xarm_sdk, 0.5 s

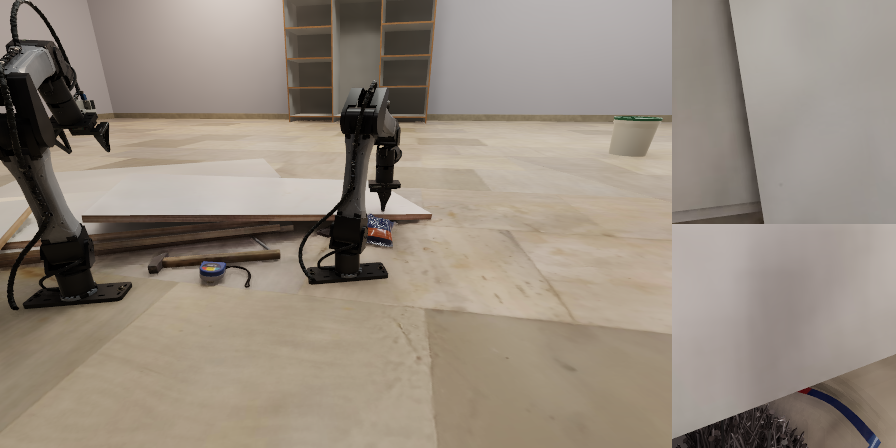R 289 -483 74, -2 1 -100, -19 -98 -1, 1. L 272 354 296, 45 0 -89, 1 -100 1, 93. Camera -738 -174 430, 92 -14 -36, -15 -99 -1
right.set_servo_cartesian([288.6, -482.6, 73.7, -179.7, 1.4, -11.0])
right.set_gripper_position(5)
left.set_servo_cartesian([271.8, 354.2, 295.5, 179.3, -26.6, 1.0])
left.set_gripper_position(850)

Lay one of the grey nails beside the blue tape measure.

right.set_servo_cartesian([279.0, -476.8, 134.8, -178.5, 3.6, -10.5])
right.set_gripper_position(0)
left.set_servo_cartesian([271.8, 354.1, 295.7, 179.3, -26.6, 1.0])
